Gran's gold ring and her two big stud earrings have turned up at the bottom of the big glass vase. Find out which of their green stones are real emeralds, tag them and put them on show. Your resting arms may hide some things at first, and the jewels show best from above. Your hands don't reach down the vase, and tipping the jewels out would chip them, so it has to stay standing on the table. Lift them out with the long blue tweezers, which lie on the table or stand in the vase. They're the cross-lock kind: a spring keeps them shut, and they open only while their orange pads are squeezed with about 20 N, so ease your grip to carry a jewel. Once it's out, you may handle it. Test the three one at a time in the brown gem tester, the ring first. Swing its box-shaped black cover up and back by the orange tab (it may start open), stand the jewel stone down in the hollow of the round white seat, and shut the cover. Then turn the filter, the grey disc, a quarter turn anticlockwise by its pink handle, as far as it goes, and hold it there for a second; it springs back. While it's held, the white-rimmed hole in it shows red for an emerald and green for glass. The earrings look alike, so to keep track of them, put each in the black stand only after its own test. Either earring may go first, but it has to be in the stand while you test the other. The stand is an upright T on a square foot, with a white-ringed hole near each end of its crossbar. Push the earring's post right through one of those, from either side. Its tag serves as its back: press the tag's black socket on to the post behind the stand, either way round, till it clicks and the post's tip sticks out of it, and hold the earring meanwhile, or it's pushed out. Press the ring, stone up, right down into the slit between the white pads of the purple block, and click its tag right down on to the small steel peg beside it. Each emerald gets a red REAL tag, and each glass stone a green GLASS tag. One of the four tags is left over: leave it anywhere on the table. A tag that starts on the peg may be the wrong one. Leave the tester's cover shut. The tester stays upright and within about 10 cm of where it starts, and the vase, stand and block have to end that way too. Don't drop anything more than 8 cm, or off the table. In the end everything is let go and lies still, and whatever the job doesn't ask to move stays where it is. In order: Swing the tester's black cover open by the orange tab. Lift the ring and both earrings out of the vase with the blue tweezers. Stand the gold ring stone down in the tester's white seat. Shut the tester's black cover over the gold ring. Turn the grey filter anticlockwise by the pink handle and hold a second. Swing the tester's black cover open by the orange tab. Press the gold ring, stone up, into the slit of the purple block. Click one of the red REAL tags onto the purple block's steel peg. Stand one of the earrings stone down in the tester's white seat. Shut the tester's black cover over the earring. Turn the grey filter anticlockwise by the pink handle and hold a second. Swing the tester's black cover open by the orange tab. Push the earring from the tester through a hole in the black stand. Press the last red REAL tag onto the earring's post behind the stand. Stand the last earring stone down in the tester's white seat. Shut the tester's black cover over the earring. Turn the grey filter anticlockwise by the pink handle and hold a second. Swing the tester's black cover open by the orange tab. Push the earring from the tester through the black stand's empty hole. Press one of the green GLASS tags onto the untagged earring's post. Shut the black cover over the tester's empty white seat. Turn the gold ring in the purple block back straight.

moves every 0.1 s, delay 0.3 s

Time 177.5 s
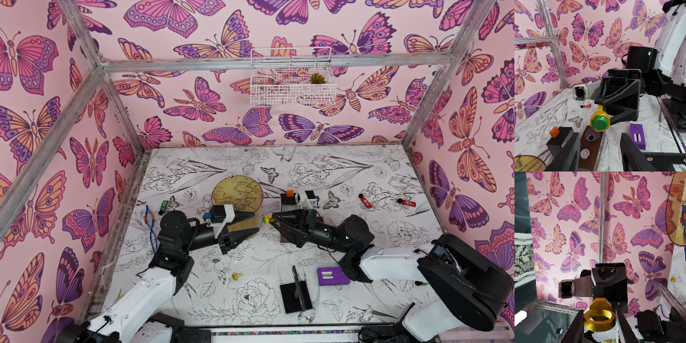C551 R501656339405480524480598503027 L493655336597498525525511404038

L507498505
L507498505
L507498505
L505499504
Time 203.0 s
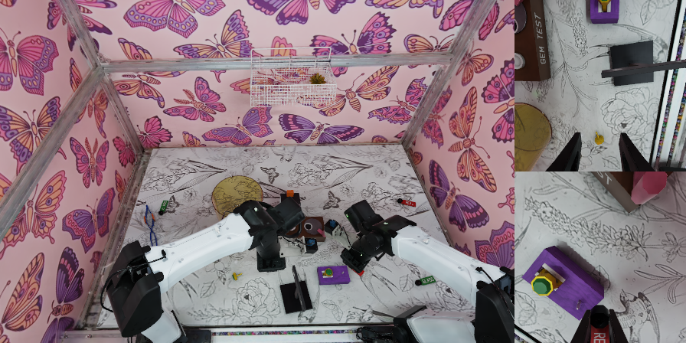C551 R559707331485598512570502571015 L504687323519598505503504400036

R500498491
R500498491
R500497491501499499500
R501497493
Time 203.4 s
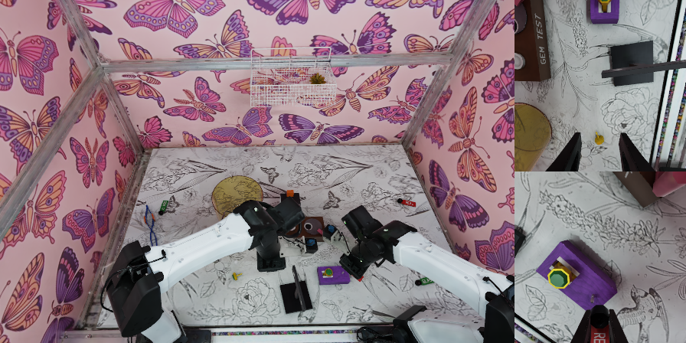C551 R557707327485598512569502572015 L504687323519598505503504400036

R501498495
R502499497
R502499498
R503498499
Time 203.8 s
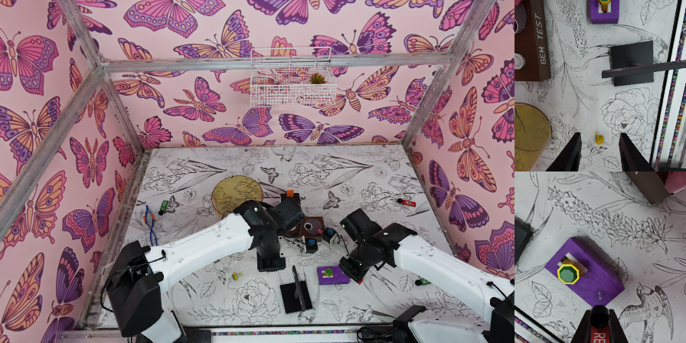C551 R556706325485598512569502573015 L504687323519598505503504400036

R502498499
R502499499
hold
hold
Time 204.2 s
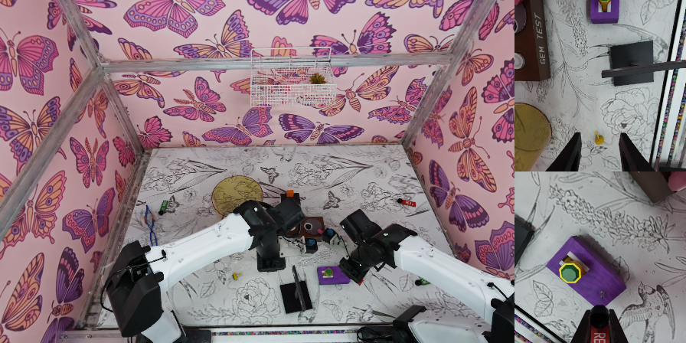C551 R556706325485598512569502573015 L504687323519598505503504400036

hold
hold
hold
R499502502
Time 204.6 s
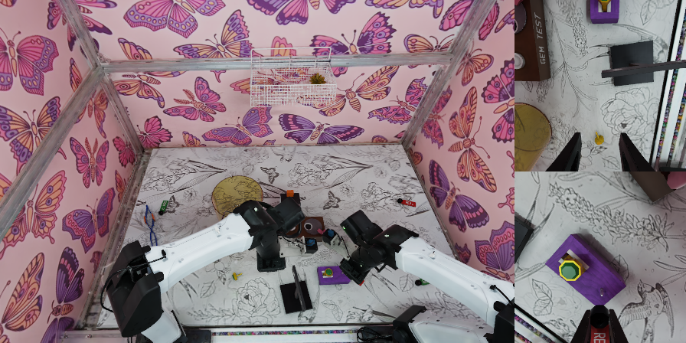C551 R557706324486598513569501573015 L504687323519598505503504400036

R499504503
R499507503
R499509505501500501500
R498510506
R498509506
R497508506
R497505506
